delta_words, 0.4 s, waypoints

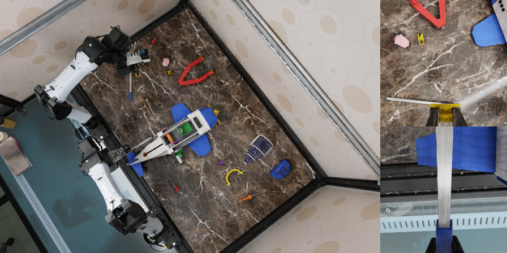R -355 1243 29, 0 100 1, 53 1 -85, 13. L -228 1089 412, 42 91 -1, 15 -8 -99, 14. Camera 1346, 0 99 15, 100 0 0

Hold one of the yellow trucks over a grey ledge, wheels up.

R right 4 down 3 near 1 tipaway 0 close 4 L left 21 down 68 near 126 tipnear 19 cw 34 tipright 4 close 14
